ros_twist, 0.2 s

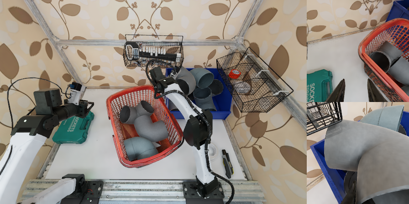R 534 -186 263, 69 -55 -46, -65 -76 -7, 8. L 328 265 316, 79 -25 -57, -30 -95 0, 36. Camera -54 -59 799, 63 1 -78, 0 -100 -1

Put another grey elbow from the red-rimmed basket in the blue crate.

right_twist: {linear: {x: 0.020, y: 0.005, z: -0.023}, angular: {x: 0.00, y: 0.00, z: 0.00}}
right_gripper: {position: 0.000}
left_twist: {linear: {x: 0.000, y: 0.000, z: 0.000}, angular: {x: 0.00, y: 0.00, z: 0.00}}
left_gripper: {position: 0.036}
